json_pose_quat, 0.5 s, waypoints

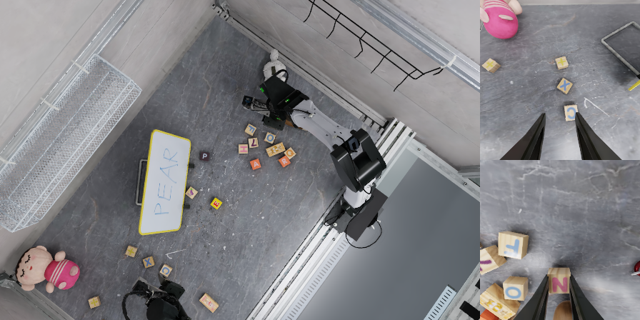R 384 -372 23, 20 9 -98, 34 -94 -2, 28. L 349 261 81, 66 0 -75, -1 -100 0, 44. Camera 321 -123 1210, 5 -6 -100, -80 -60 0
{"right": {"position": [0.384, -0.372, 0.023], "rotation": [0.028, -0.979, -0.169, -0.108], "gripper": 0.028}, "left": {"position": [0.349, 0.261, 0.081], "rotation": [0.001, 0.937, -0.002, 0.350], "gripper": 0.044}}

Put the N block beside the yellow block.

{"right": {"position": [0.388, -0.373, 0.042], "rotation": [0.025, -0.978, -0.170, -0.119], "gripper": 0.000}, "left": {"rotation": [0.001, 0.937, -0.002, 0.349]}}
